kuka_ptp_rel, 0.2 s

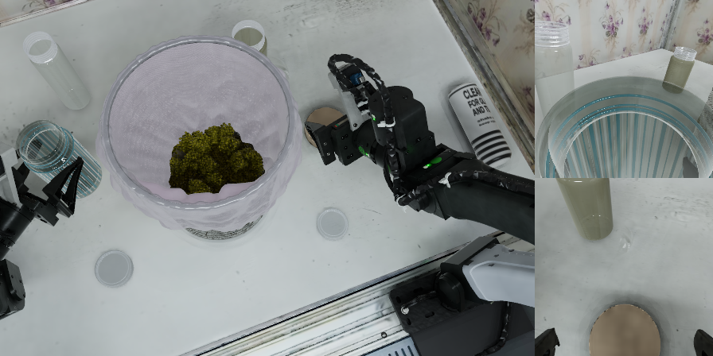R joints 12 73 20 18 1 1, 326 -230 84, 80 17 -57, 21 -98 0, 92. L joints 5 109 29 70 53 0, 391 207 118, 67 -73 -10, -72 -68 14, 76. Camera 13 9 835, 31 -12 -94, -35 -94 0

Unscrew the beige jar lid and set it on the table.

R: GRIP(93.2)
L: PTP_REL {A1 -0.04, A2 3.55, A3 -0.62, A4 2.09, A5 0.48, A6 0.70}
L: GRIP(35.7)
